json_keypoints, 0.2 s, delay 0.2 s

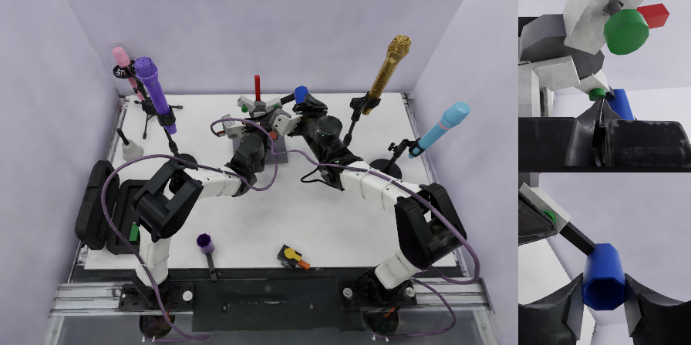R 464 -111 284, 92 38 -3, 17 -36 92, 41. L 466 -36 252, 98 -17 9, -9 3 100, 0. Camera -157 12 948, 51 1 -86, -1 -100 -1
{"right": {"points": [353.3, -156.7, 286.8, 458.9, -100.0, 255.6, 469.6, -121.9, 311.5]}, "left": {"points": [348.7, -15.5, 241.5, 465.6, -35.3, 262.4, 467.4, -35.8, 242.5]}}

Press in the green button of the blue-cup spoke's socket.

{"right": {"points": [353.3, -156.7, 286.8, 462.4, -107.4, 274.4, 465.9, -114.6, 292.7]}, "left": {"points": [328.9, -16.9, 242.9, 446.2, -35.7, 262.3, 447.8, -36.0, 242.4]}}
